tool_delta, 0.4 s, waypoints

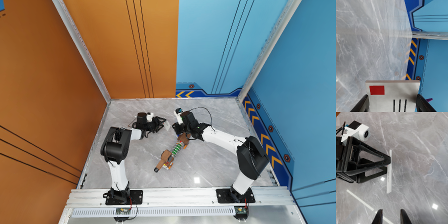R 33 754 490, -51 66 55, 84 26 48, 23. L -44 815 556, 80 36 47, 32 -93 16, 58. Camera 892, -1 78 63, 100 2 0

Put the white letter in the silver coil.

R514491499504506501501 L499531493491499508495
